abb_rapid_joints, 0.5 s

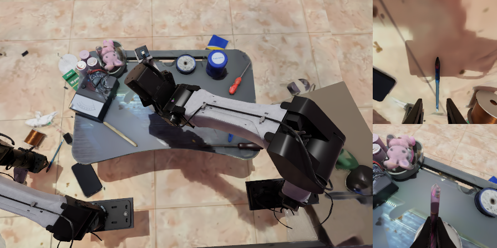R joints 53 114 77 -11 25 25, 370 80 357, 70 22 -68, 30 -95 0, 8. L joints 55 144 66 -13 0 -101, 202 551 74, -1 -1 -100, 44 90 -1, 32. Camera 64 30 966, 25 -6 -97, -12 -99 3
T_ROB_R: MoveAbsJ [53.4,113.6,76.6,-11.4,24.5,24.5], vmax, fine, tool0;
T_ROB_R: g_MoveTo 7.6;
T_ROB_L: MoveAbsJ [54.8,143.6,65.9,-13.1,-0.2,-101.1], vmax, fine, tool0;
T_ROB_L: g_MoveTo 32.0;

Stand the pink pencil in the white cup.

T_ROB_R: MoveAbsJ [53.7,115.4,75.3,-9.7,24.7,25.3], vmax, fine, tool0;
T_ROB_R: g_MoveTo 0.0;
T_ROB_L: g_MoveTo 31.8;
